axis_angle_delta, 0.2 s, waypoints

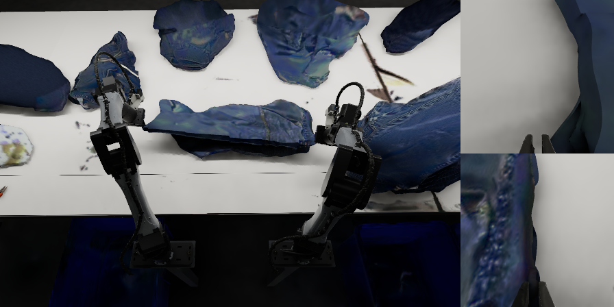R 414 -344 97, 57 8 -82, -10 -98 -17, 10. L 487 362 89, 27 -18 -95, -17 -98 14, 9. Camera -184 0 952, 52 0 -85, 0 -100 -1

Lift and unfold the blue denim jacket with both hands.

right position: -5.4 0.2 1.1; rotation: 0.15 0.99 0.04 12.5; gripper: 0.4
left position: -5.6 0.0 1.4; rotation: -0.02 1.00 0.00 9.3; gripper: 0.3
